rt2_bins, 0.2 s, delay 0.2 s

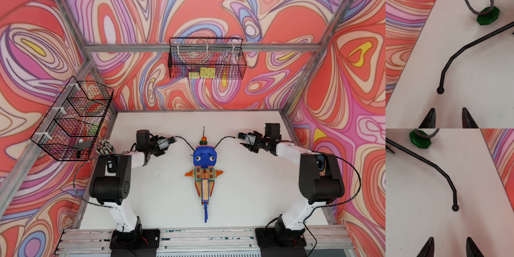R 441 -212 94, 57 53 -62, 82 -31 49, 35. L 444 196 83, 67 -54 -51, -73 -37 -57, 29. Camera -116 69 891, 63 -1 -78, -1 -100 0

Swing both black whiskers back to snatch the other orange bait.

0 126 127 126 129 130 128 160 128 128 128 128 129 128 172
